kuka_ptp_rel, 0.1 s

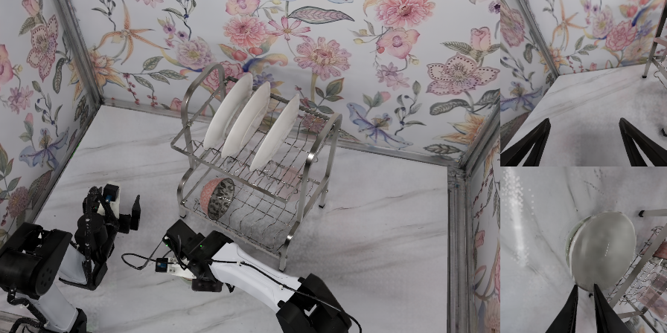R joints 63 106 85 -54 14 -40, 219 36 109, 32 10 -94, 93 17 34, 21. L joints -2 91 11 71 -8 9, 363 323 112, 98 13 -16, 10 -98 -18, 94. Camera -251 -175 1204, 58 14 -80, 24 -97 0

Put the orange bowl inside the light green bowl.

R: PTP_REL {A1 -0.75, A2 -1.05, A3 -1.77, A4 2.97, A5 -0.89, A6 2.43}
R: GRIP(21.8)
